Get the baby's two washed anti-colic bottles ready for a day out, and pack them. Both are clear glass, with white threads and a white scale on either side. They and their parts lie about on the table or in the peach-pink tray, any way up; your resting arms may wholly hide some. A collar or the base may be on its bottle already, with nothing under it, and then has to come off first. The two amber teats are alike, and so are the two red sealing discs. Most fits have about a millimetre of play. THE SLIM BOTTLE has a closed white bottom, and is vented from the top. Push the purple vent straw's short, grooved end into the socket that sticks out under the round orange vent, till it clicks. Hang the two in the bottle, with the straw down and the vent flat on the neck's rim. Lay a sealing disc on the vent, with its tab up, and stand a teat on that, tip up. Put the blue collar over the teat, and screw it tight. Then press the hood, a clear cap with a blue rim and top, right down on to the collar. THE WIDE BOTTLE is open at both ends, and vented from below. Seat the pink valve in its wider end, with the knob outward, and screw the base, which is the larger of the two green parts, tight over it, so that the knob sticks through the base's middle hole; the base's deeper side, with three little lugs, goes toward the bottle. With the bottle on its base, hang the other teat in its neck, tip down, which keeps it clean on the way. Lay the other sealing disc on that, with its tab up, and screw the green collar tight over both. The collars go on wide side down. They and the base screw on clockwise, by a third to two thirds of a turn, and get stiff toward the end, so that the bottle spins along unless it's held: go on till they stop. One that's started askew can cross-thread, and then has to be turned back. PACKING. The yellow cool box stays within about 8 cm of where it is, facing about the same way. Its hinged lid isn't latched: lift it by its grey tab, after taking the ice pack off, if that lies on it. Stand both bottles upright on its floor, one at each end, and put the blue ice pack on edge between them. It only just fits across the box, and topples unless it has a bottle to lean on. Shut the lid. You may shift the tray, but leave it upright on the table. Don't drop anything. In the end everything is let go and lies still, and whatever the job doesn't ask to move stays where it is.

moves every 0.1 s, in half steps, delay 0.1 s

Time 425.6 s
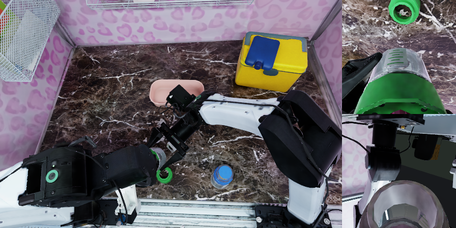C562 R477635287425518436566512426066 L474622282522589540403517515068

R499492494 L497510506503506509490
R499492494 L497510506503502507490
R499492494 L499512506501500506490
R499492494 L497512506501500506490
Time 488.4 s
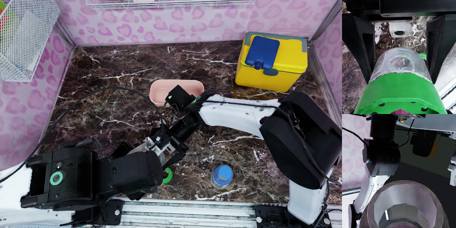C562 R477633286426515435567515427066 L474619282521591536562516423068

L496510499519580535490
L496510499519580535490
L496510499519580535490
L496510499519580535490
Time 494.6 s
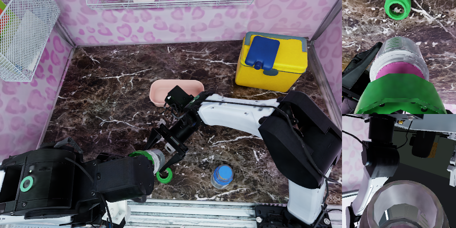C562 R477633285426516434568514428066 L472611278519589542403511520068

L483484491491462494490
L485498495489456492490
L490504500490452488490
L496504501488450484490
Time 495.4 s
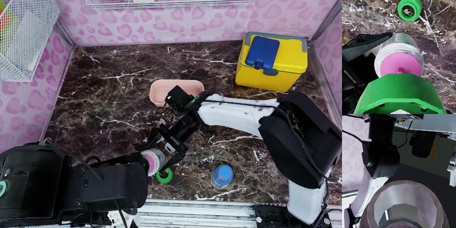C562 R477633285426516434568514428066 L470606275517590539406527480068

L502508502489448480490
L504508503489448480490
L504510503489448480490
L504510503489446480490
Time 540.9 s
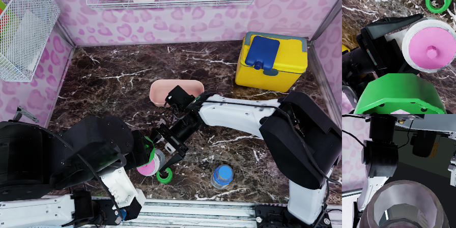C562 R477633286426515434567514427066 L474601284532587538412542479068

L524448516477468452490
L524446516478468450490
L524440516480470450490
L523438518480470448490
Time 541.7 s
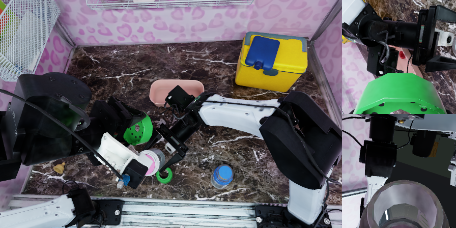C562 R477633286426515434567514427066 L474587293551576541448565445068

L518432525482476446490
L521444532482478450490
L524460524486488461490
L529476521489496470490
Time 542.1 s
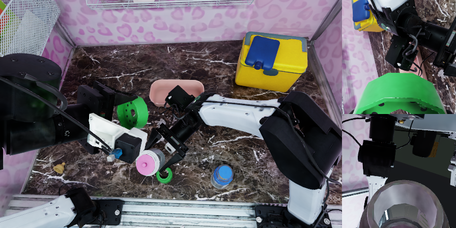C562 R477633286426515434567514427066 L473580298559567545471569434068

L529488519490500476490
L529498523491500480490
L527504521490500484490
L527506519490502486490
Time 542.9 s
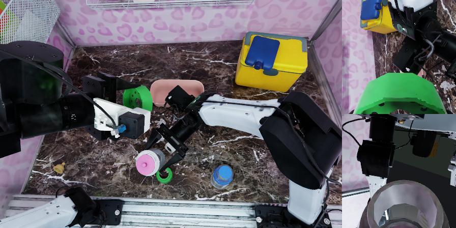C562 R477633286426515434567514427066 L476580304563564544482567428068

L521500509496502489490
L519498505496504489490
L517498505495504491490
L516500503495504491490
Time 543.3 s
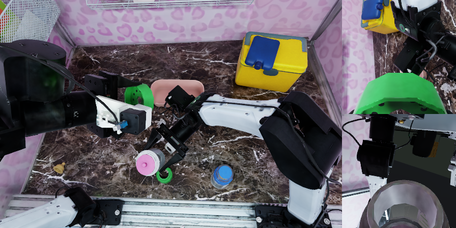C562 R477633286426515434567514427066 L476581305564563544484567428068

L516500503497504491490
L514500502497502493490
L508498501
L504496501
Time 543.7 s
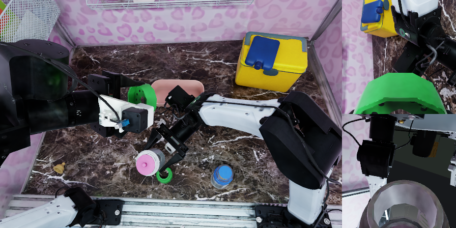C562 R477633286426515434567514427066 L478581305566562542485566427068

hold
hold
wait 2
L502520523494498497490
L507540544488496496490
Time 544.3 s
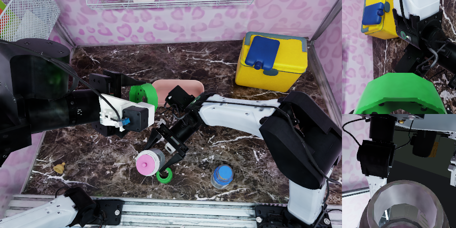C562 R477633286426515434567514427066 L478581305567561542486566426068

L510560560483494495490
L515546543486498496490
L512540540489500492490
L505538541490500488490
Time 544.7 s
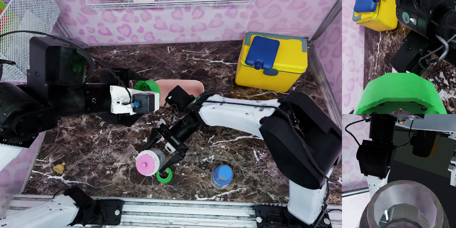C562 R477633286426515434567514427066 L478590314565565540490559420068

L500554553486496486490
L504544539487498490490
L502544535488500488490
L498540538488500486490
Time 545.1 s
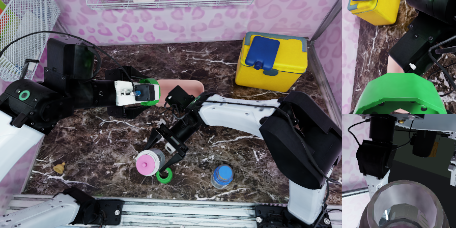C562 R477633286426515434567514427066 L477598322566565538496554416068

L488556547484496483490
L495546534488498488490
L492546527488500486490
L485544528488500484490
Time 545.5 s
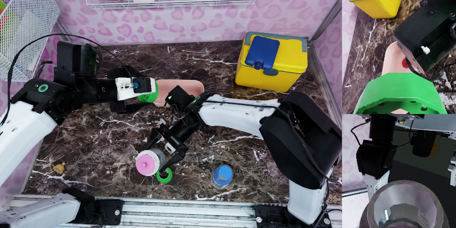C562 R477633286426515434567514427066 L474607329568564536503547412068

L474558536485496481490
L484548526488498486490
L483546518488500484490
L479544517489500480490
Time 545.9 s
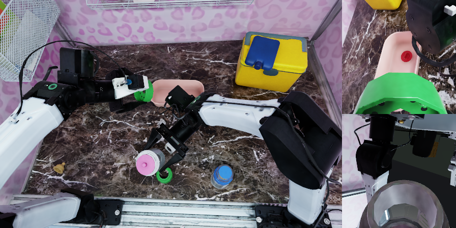C562 R477633286426515434567514427066 L469615335571561535510540409068

L464558523485496477490
L475548514486498484490
L477544506489498480490
L471542503492498476490
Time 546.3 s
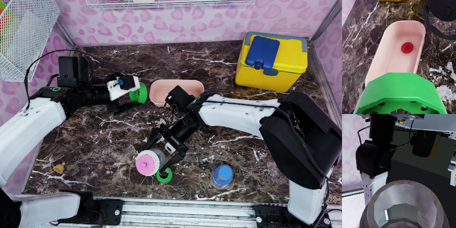C562 R477633286426515434567514427066 L463624339574558534518533407068

L457558505488494474490
L469544503489498480490
L472538496491498478490
L467536491492498472490
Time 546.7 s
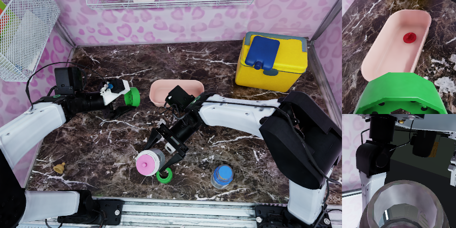C562 R477633286426515434567514427066 L455633340577552536526525407068

L454550486489494470490
L449556480487492466490
L452550472490492464490
L460536471496494465490
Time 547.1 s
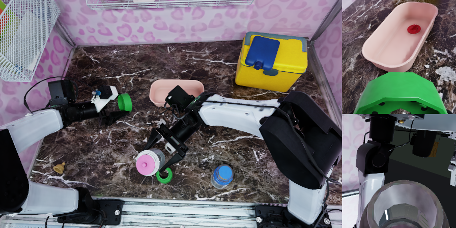C562 R477633286426515434567514427066 L446642339580544540537515408068

L463530468498492465490
L467524464500494465490
L472522463499494467490
L479518466501496470490
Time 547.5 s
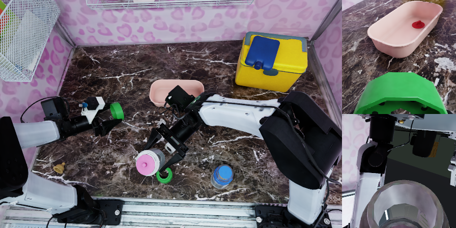C562 R477633286426515434567514427066 L437649334582533546547506412068

L489516470500498474490
L494512475502500478490
L495510479501502482490
L499510482500502486490
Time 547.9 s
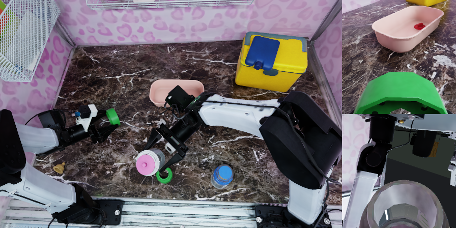C562 R477633286426515434567514427066 L433653331583524550551501414068

L503512482500504488490
L507514483500504490490
L507514483499504492490
L507514485499504494490
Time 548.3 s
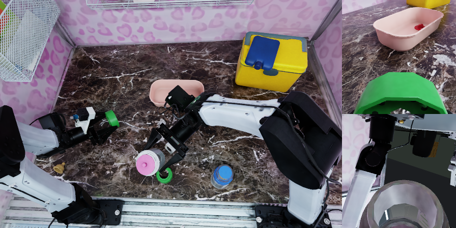C562 R477633286426515434567514427066 L432655330584521550552499414068

L508514485501504494490
L508510487499504494490
L508506487499504494490
L508502487499504494490
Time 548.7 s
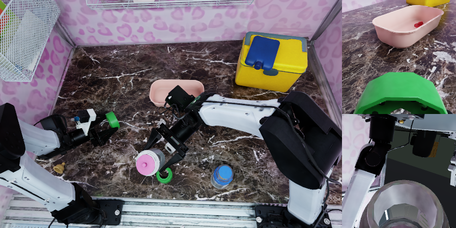C562 R477633286426515434567514427066 L432657330584521550552499414068

L508500487499502494490
L508502487499502494490
L508502487497502493490
L506502491497502493490
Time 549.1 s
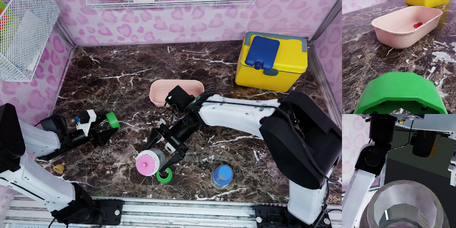C562 R477633286426515434567514427066 L432657329584520550551500414068

L505500495
L503500494
L503500496
hold
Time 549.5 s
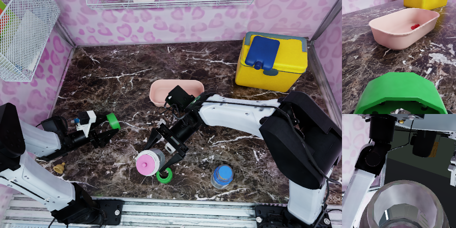C562 R477633286426515434567514427066 L433657329585518550551498414068

hold
L500506500
L500510500
L500512500
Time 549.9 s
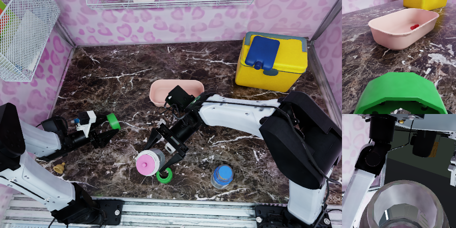C562 R477633286426515434567514427066 L433657328585518549551498414068

L500512500
L500510502
L500510502
L500510502
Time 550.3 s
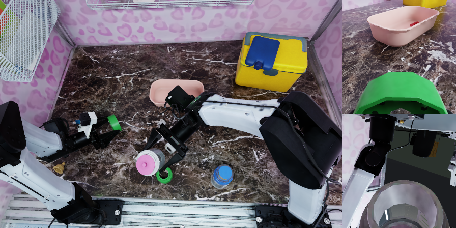C562 R477633286426515434567514427066 L433659328585518549551497414068

L500510502
L500512502
L500510502
L500510502
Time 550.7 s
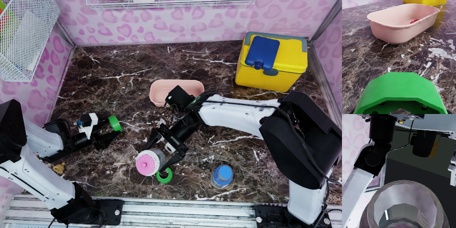C562 R477633286426515434567514427066 L433661328585518549551497414068

L498512502
L498512502
L497514504
L497514504495498505490
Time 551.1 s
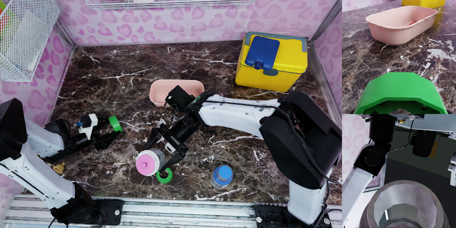C562 R477633286426515434567514427066 L433661328586516549550498413068

L497514504495498505490
L497514504495498505490
L497514504495498505490
L500500500500500500490
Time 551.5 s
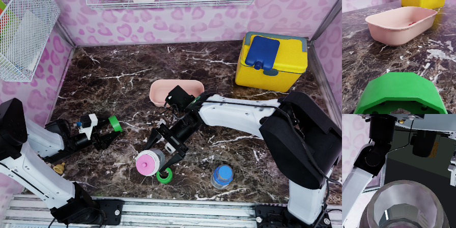C562 R477633286426515434567514427066 L433661328586516549549498413068

hold
hold
hold
L500500500500500500519
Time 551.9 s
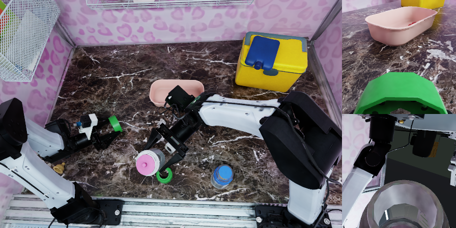C562 R477633286426515434567514427066 L433661328586516548549498413068

L500500500500500500519
L500500500500500500517
hold
hold
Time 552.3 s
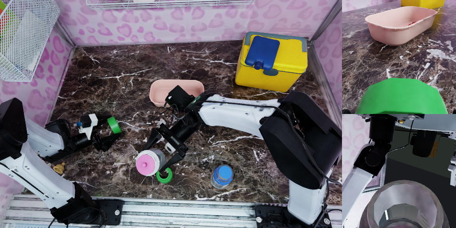C562 R477633286426515434567514427066 L433661328586516548549497413085

hold
hold
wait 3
L483494491
L467490480500498502500
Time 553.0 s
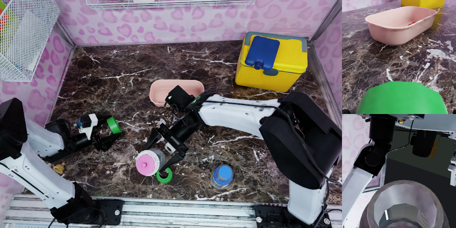C562 R477633286426515434567514427066 L433661328586516548549497413085

L444486473499492508500
L442482456498490512500
L443490442491484517500
L443496440486480522500
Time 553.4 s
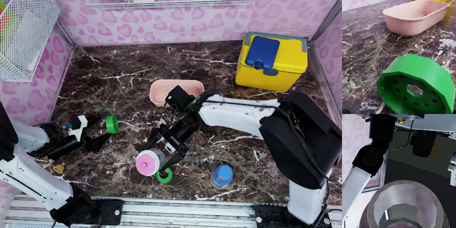C562 R477633286426515434567514427066 L422661326581520555556501417085

L438500443485474528500
L435504449485472530500
L435512451481470529500
L435516453479468529500
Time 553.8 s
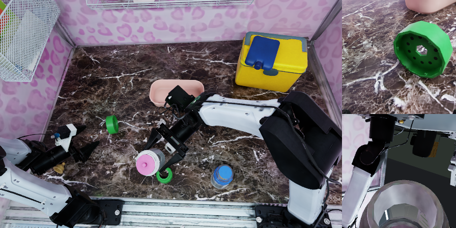C562 R477633286426515434567514427066 L411661318567534566569505428085

L454508468480478525500
L468498487480486523500
L503480517483504518500
L532466538484516512500
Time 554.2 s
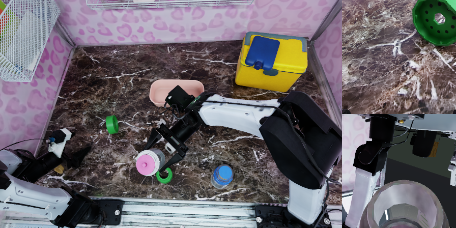C562 R477633286426515434567514427066 L403661314553548570576510436085

L557456548489522506500
L557450550491522503500
L558450544492518501500
L537460532492512499500
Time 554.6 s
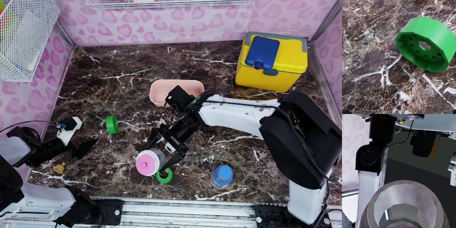C562 R477633286426515434567514427066 L413656321560554559564511424085

L542458527494510499500
L553454525494514499500
L565446527496518499500
L551452524498514500500
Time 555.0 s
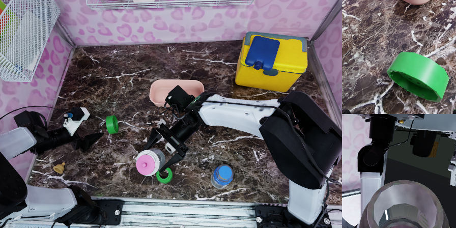C562 R477633286426515434567514427066 L421651326565556551557509418085

L564444520498514498500
L586432518498520498500
L597426514500520502500
L589428510501516506500
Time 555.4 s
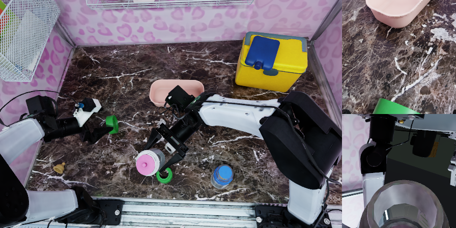C562 R477633286426515434567514427066 L434644328571557541545507411085

L558448505499506506500
L540464502498494514500
L532472501500488522500
L522474502507478532500
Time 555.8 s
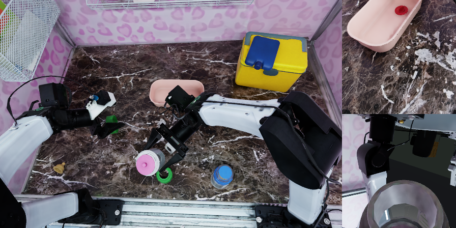C562 R477633286426515434567514427066 L445638328571561536539509408085

L508480503511468534500
L489484508515458533500
L479484515519450531500
L474470520526446527500
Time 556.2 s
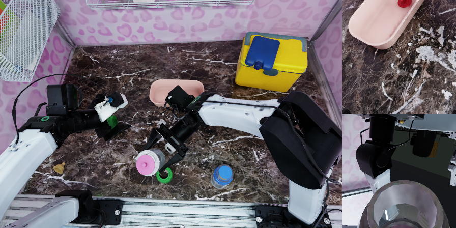C562 R477633286426515434567514427066 L450636326556570544545519413085

L472458522531444519500
L468450525535446512500
L468448525534448505500
L472452524530458503500
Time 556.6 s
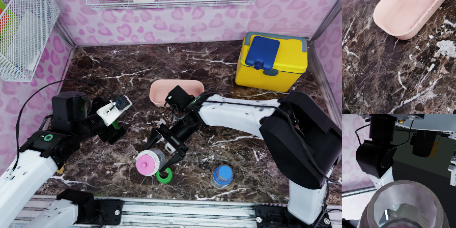C562 R477633286426515434567514427066 L449633325537570561558534426085

L476456521524466500500
L483464519521476497500
L487468518517484497500
L493472515515490496500
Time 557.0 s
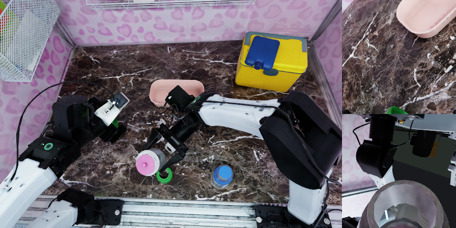C562 R477633286426515434567514427066 L446631326527566570566540436085

L498472514515494496500
L500472512513494496500
L500472512513496496500
L500474510511496496500
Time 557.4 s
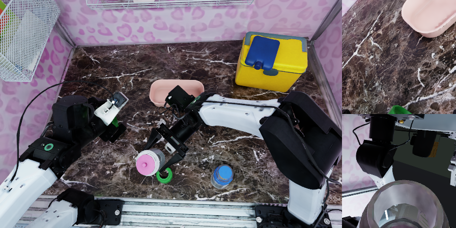C562 R477633286426515434567514427066 L446630326525565572567541439085

L501480508509498497500
L501488506
L502494502
hold
